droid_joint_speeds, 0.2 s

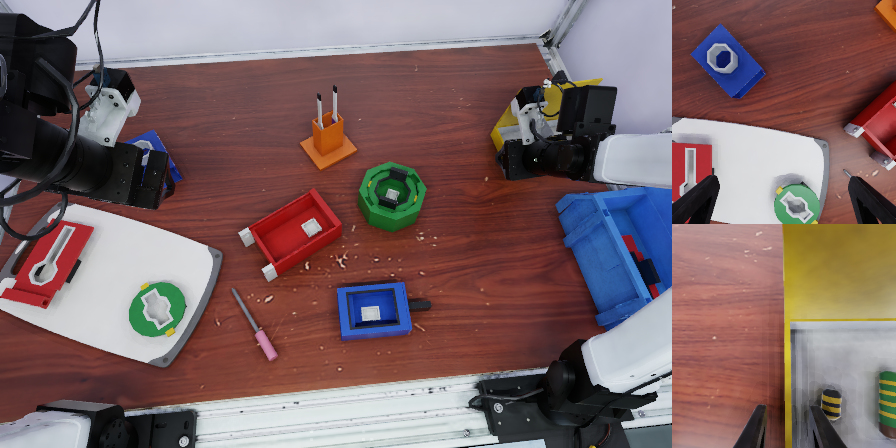R joints -12 102 49 0 -10 -13, 415 -358 23, 61 5 -79, 8 -100 0, 29. L joints -10 79 74 -62 1 5, 309 249 187, 37 -7 -92, -26 -97 -3, 95. Camera 10 11 617, 44 -5 -90, -9 -100 0

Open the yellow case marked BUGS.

[0.00, 0.00, 0.00, 0.00, 0.00, 0.01, 0.73, 0.00, 0.00, 0.00, 0.00, 0.00, 0.00, 0.00]
